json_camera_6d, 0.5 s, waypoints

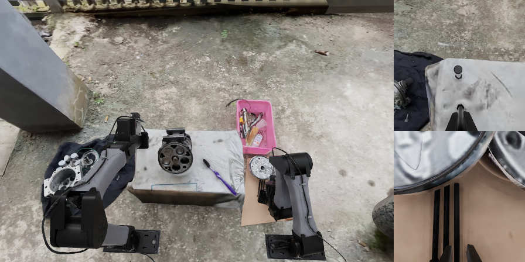R 361 328 1025, 11 1 99, 97 21 -11, 17. L -245 29 866, 2 -14 99, 100 -2 -2, 7. Camera 1106, -2 -45 -89
{"right": {"position": [0.361, 0.328, 1.025], "rotation": [0.214, -0.977, -0.017, 0.970, 0.215, -0.114], "gripper": 0.017}, "left": {"position": [-0.245, 0.029, 0.866], "rotation": [-0.022, -0.990, -0.139, 1.000, -0.019, -0.018], "gripper": 0.007}}

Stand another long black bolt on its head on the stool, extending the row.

{"right": {"position": [0.362, 0.329, 1.036], "rotation": [0.215, -0.977, -0.011, 0.970, 0.215, -0.115], "gripper": 0.016}, "left": {"position": [-0.245, 0.029, 0.866], "rotation": [-0.022, -0.990, -0.140, 1.000, -0.019, -0.018], "gripper": 0.000}}
